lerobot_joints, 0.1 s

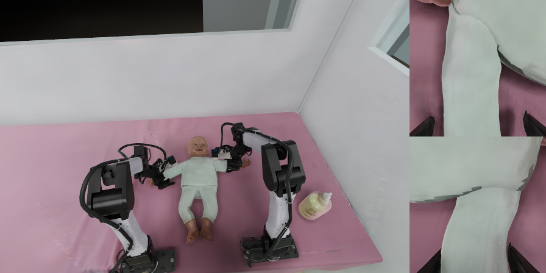R joints 7 115 79 -51 -19 -78, 370 -127 49, 3 34 -94, 100 -7 1, 64. L joints 5 107 57 -28 35 71, 355 168 26, 23 -55 -80, -93 -37 -1, 91. Camera -87 13 828, 64 -4 -76, -9 -100 -2
{"right_j1.pos": 7.1, "right_j2.pos": 114.5, "right_j3.pos": 79.2, "right_j4.pos": -50.9, "right_j5.pos": -19.1, "right_j6.pos": -78.0, "right_grip.pos": 70, "left_j1.pos": 5.3, "left_j2.pos": 107.5, "left_j3.pos": 57.1, "left_j4.pos": -27.8, "left_j5.pos": 35.0, "left_j6.pos": 70.6, "left_grip.pos": 100}

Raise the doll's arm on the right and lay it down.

{"right_j1.pos": 16.1, "right_j2.pos": 116.0, "right_j3.pos": 88.5, "right_j4.pos": -62.2, "right_j5.pos": 4.3, "right_j6.pos": -69.5, "right_grip.pos": 26, "left_j1.pos": 5.3, "left_j2.pos": 107.5, "left_j3.pos": 57.1, "left_j4.pos": -27.8, "left_j5.pos": 35.0, "left_j6.pos": 70.6, "left_grip.pos": 100}
